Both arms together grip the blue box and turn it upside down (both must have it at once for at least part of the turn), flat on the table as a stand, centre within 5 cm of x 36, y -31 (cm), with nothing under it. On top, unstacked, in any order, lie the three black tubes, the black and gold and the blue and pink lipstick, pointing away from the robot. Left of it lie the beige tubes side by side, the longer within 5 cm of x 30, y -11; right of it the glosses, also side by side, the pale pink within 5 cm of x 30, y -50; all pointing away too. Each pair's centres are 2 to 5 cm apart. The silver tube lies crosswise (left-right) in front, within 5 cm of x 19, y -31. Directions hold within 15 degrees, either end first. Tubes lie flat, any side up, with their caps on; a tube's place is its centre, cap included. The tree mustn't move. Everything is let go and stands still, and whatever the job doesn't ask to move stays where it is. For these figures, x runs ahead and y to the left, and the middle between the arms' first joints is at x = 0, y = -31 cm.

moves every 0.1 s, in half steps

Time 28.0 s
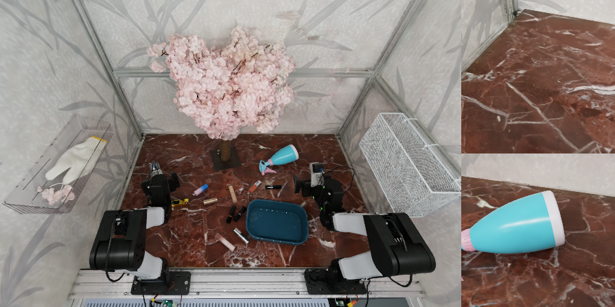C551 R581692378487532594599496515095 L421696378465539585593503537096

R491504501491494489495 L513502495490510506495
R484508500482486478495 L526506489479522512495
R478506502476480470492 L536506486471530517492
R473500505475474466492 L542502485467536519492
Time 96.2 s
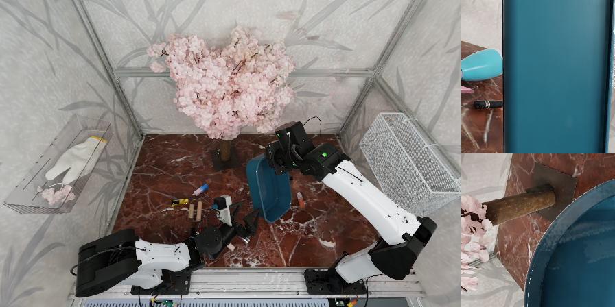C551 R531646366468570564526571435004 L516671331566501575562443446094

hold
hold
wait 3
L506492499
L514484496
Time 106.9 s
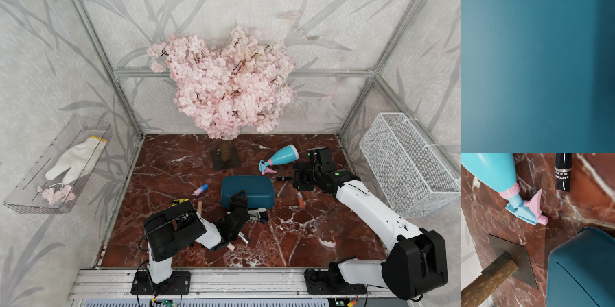C551 R561681369473578556498558419042 L513704357528531591499595468065

R526564536449506472500 L496504509511492503531
R526566533449506472500 L494500506507494500531
R529568529446504471500 L495498503504494500527
R531568526444504472500 L494500501
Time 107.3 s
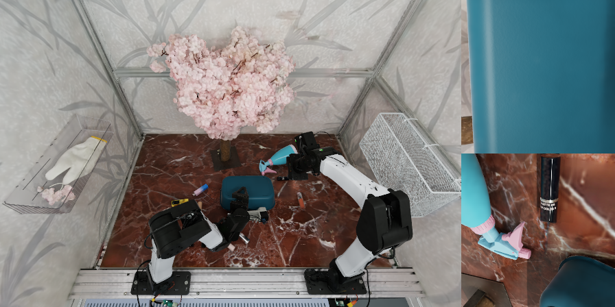C551 R561688378482590540501541409042 L513703358527528592499596471094

R532568523443504473500 L495512499487496510500
R533568517440502473500 L496524493472498519500
R533568513438502474500 L497532488459500524500
R535568508435500473500 L497532483451502527500
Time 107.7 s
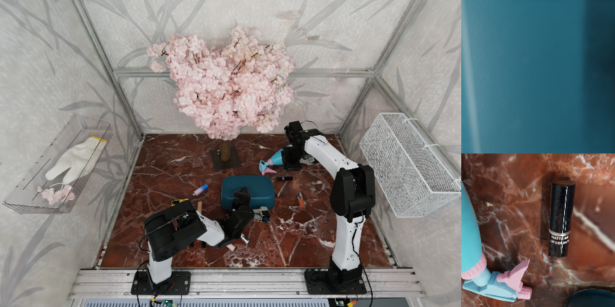C551 R562697389491598520503520402042 L514704358524536590494593464095

R535548484448500479500 L485534458459502522500
R534530459460500484500 L472540433469502518500
R531510442471502487500 L466538439478498513500
R526500457480502489500 L468528438484498509500
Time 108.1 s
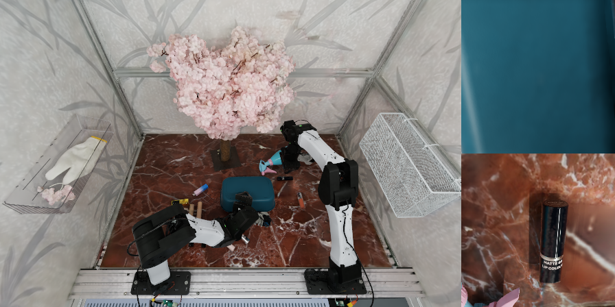C551 R564704391496600503505503400042 L514707351524551583486586452095

R523498468485502490500 L468514449491494505500
R522498473488502491500 L466506450495494503500
R517498481490502494500 L470502464497494502500
R513498487494502497500 L470498473496492505500
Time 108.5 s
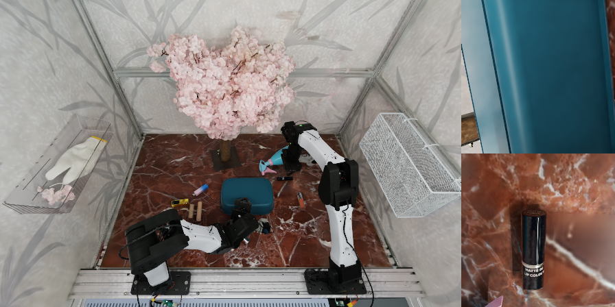C551 R565703388499600499504499400042 L513706345525551582486586451095

R508498493 L470496481496492505500
R502502496 L472494479497494506500
L474494483496494505500
L474496483497494506500
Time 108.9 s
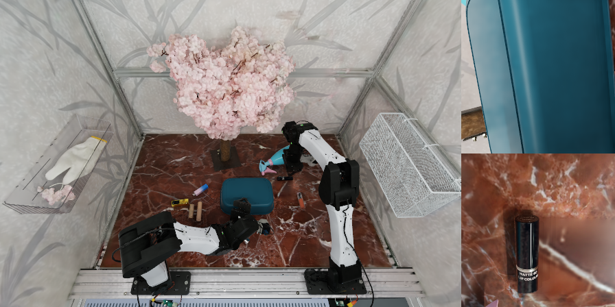C551 R567703387500600497504497400042 L512704343524551582487586450095

L474498483495494507500
R497502502 L475496482497494506500
L478498485497494506500
L480502489497494506500
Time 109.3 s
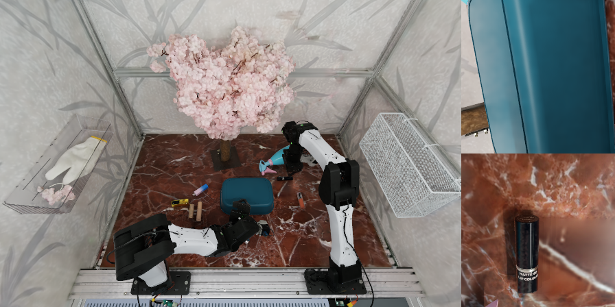C551 R567703387500600497504497400042 L511702342524552582486585450095

L480504493496494505500
L483504494498496504500
L485500495
L485500495
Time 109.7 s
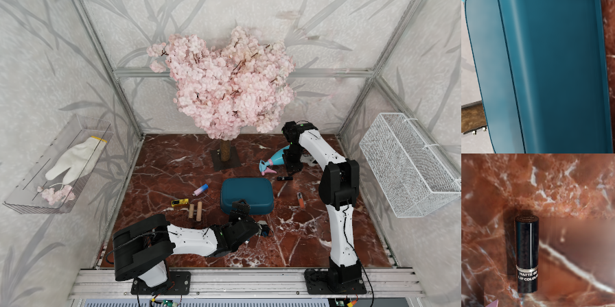C551 R567703387500600497504497400042 L511702341523553582486585449095

L486502496
L489506497
L492508498
L495506499
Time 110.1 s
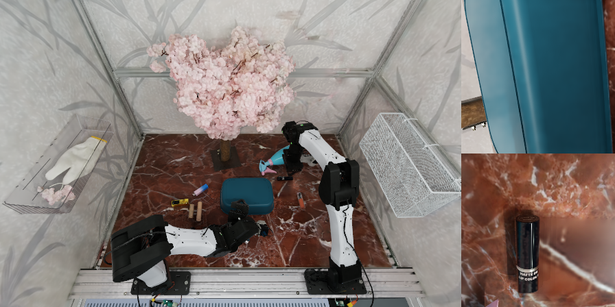C551 R567703387500600497504497400042 L509702341521553582486585449095

L496504498
L497504499
hold
hold
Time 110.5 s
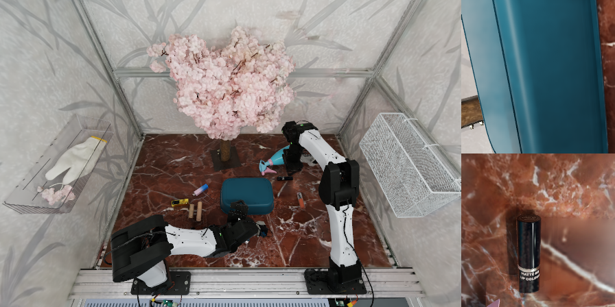C551 R567703387500600498504498400042 L509703341521554582485584449095

hold
hold
L499474491
L497452483
L474458499487492498490
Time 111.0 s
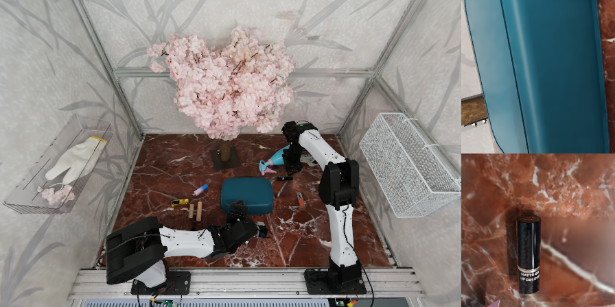C551 R567703387500600498504498400042 L508700339522553582485584449093

L454476520475484496490
L437502535463478496484
L427520538456478496489
L432522531453480491484
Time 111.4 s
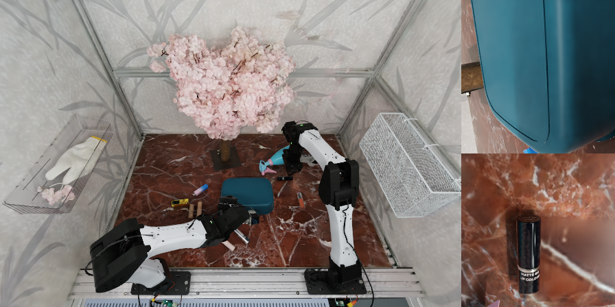C551 R567703387500600498504498400042 L497698346512564576495577436073

L441516526451482484489
L447512524453482479485
L450512525454482476490
L452512521456482472485
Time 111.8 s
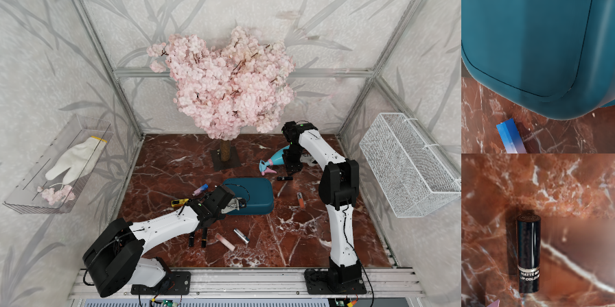C551 R566703387500600498504498400042 L485700352507577563512562423054

L455512522457482470490
L458510520458482469488
L462510522459480466493
L462514522461480465500
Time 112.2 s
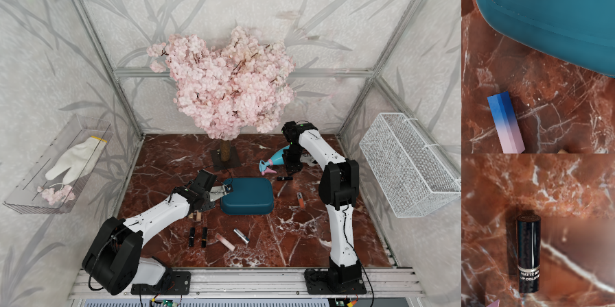C551 R566703387500600498504498400042 L476701357509584553529548418040

L462516522460480463500
L464514521463480461500
L468510521467480459500
L487506510475490469500
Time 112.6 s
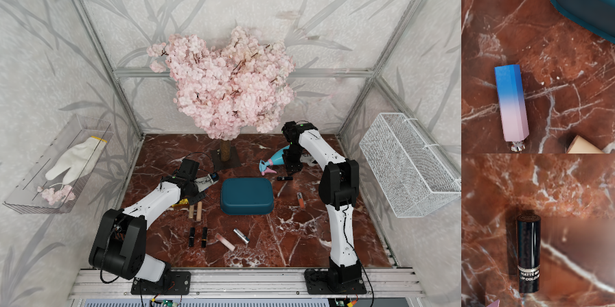C551 R566703387500600498504498400042 L465703363516590540550528418040

L492506510477490469500
L493504511480492470500
L488504514482490469500
L493502511486492476500
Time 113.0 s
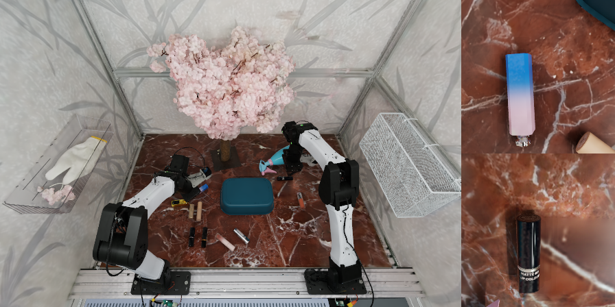C551 R566703387500600498504498400042 L461704365522591535558517420040

L500500507489494477500
L502498508490496478500
L499498510490494478500
L495498512490494478500
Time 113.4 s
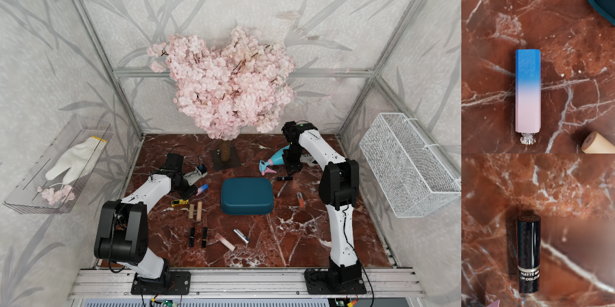C551 R566703387500600498504498400042 L458705366527590534563510423040

L497498511490494478500
L499500510491496480500
L501500509492496482500
L506498506491498484500
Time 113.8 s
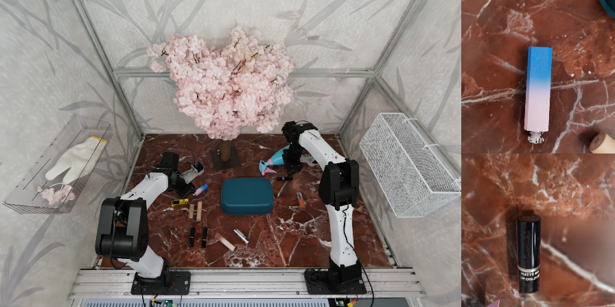C551 R566703387500600498504498400042 L456705367530590533567505426040

L509496504493500488500
L508496502496502489500
L510498501496502489500
L509498499494502490500
